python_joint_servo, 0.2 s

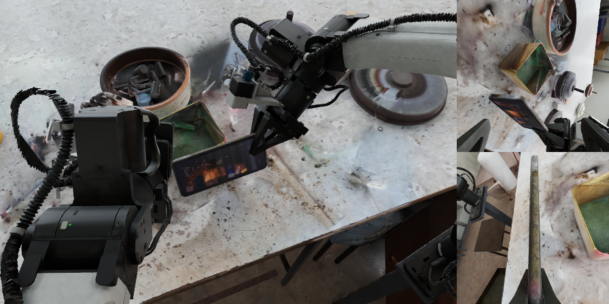R joints 19 112 87 -55 -54 -46, 331 -53 145, -16 79 -59, 90 -13 -42, 9. L joints -29 78 69 -35 1 -85, 341 120 228, 62 -36 -70, 57 -41 71, 94. Camera 70 149 662, 45 -26 -85, -49 -87 0
right.servo_j([0.331, 1.952, 1.515, -0.959, -0.934, -0.811])
right.gripper.move(0.009)
left.servo_j([-0.506, 1.364, 1.198, -0.611, 0.014, -1.482])
left.gripper.move(0.094)

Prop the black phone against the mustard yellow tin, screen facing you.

right.servo_j([0.303, 2.032, 1.539, -0.955, -0.888, -1.076])
right.gripper.move(0.000)
left.servo_j([-0.494, 1.377, 1.208, -0.680, 0.033, -1.445])
